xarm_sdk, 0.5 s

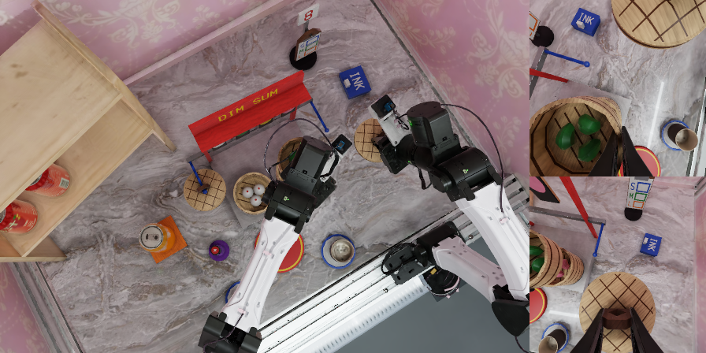R 275 -302 219, 56 7 -83, 13 -99 0, 30. L 285 -152 178, 14 -48 -87, -97 -26 -1, 7. Camera 186 39 1144, 15 -9 -98, -51 -86 0
right.set_servo_cartesian([274.9, -301.5, 219.1, 179.9, -34.2, 7.8])
right.set_gripper_position(272)
left.set_servo_cartesian([284.9, -152.4, 178.1, -179.2, -29.9, -75.3])
left.set_gripper_position(59)

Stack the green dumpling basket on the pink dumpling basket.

right.set_servo_cartesian([274.9, -301.5, 219.0, 180.0, -34.1, 7.8])
right.set_gripper_position(144)
left.set_servo_cartesian([291.9, -150.5, 161.0, -178.0, -28.8, -74.8])
left.set_gripper_position(0)
